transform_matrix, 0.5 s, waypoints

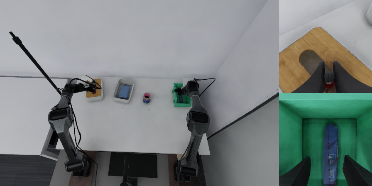R 523 -343 60, 36 2 -93, 1 -100 -2, 41. L 542 329 83, 63 -40 -66, -50 -86 3, 11. Camera -87 -33 1006, 53 1 -85, 4 -100 2
right matrix: 0.934 0.006 0.356 0.523 -0.002 -1.000 0.022 -0.343 0.356 -0.021 -0.934 0.060; gripper: 0.041
left matrix: 0.587 -0.505 0.633 0.542 -0.314 -0.863 -0.397 0.329 0.746 0.034 -0.665 0.083; gripper: 0.011

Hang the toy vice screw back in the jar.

right matrix: 0.907 0.049 0.419 0.518 0.001 -0.993 0.115 -0.303 0.421 -0.104 -0.901 0.152; gripper: 0.055
left matrix: 0.569 -0.498 0.654 0.537 -0.317 -0.867 -0.384 0.331 0.759 0.011 -0.651 0.102; gripper: 0.000
